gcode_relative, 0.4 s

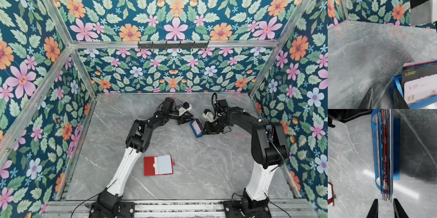R 375 -173 61, 8 44 -90, 25 -88 -41, 22. L 502 -111 36, -1 -97 -25, -100 -1 8, 31. Camera -114 65 907, 62 0 -78, -1 -100 -1

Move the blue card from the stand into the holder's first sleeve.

T1 G91 G1 X-0.4 Y-0.2 Z0.0 A0.1 B-0.1 C-0.1 S23.3
T2 G91 G1 X0.0 Y0.0 Z0.0 A0.0 B0.0 C0.0 S32.0
